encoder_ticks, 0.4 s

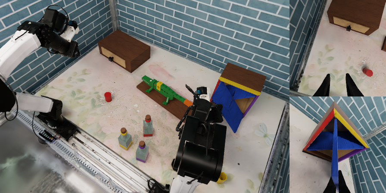R joints 15 93 27 49 28 -39, 408 -276 135, 94 -23 -25, 1 -71 71, 5. L joints 16 58 60 -58 1 1, 250 372 226, 55 15 -82, 25 -97 -1, 29. Camera -164 -296 817, 51 35 -78, 57 -82 0
2221,3102,2355,2608,2369,1602,5,2234,2704,2728,1393,2056,2062,29

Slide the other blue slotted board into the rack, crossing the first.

2212,3136,2392,2609,2349,1596,0,2234,2704,2728,1393,2056,2062,30
